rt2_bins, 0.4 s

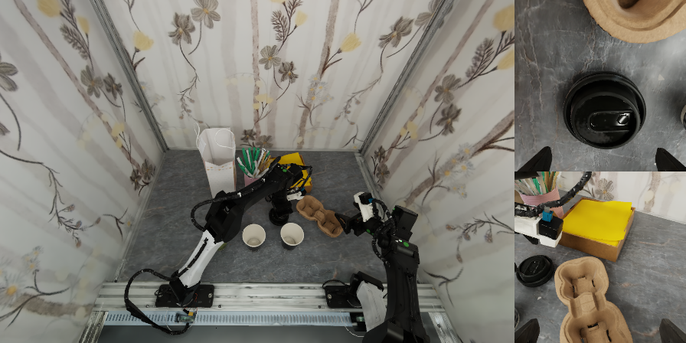R 253 -285 191, 78 45 -43, 50 -87 -1, 93. L 320 -47 78, 1 -7 -100, -94 -34 2, 83. Camera -128 56 883, 63 -1 -78, 0 -100 1

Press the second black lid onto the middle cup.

0 128 128 128 128 128 128 0 128 127 128 128 128 128 28
